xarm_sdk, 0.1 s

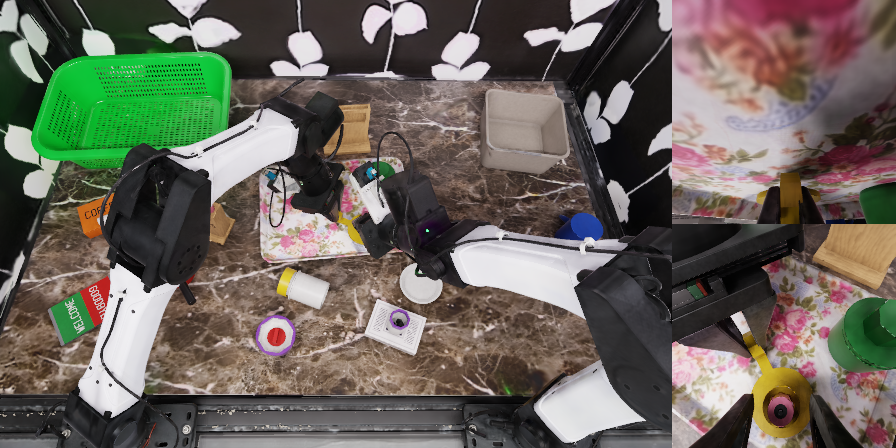R 344 -67 60, 57 40 -72, 58 -81 0, 40. L 374 -6 25, -15 -35 -92, 91 -41 1, 12. Camera -3 -2 719, 45 -1 -89, 0 -100 1
right.set_servo_cartesian([344.1, -66.5, 59.9, 179.8, -44.3, 35.6])
right.set_gripper_position(363)
left.set_servo_cartesian([373.9, -5.9, 25.0, 179.6, 22.5, 65.6])
left.set_gripper_position(107)

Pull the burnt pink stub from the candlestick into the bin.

right.set_servo_cartesian([345.2, -65.4, 60.4, 179.5, -44.6, 36.0])
right.set_gripper_position(361)
left.set_servo_cartesian([373.9, -5.9, 26.0, 179.6, 22.5, 65.6])
left.set_gripper_position(0)
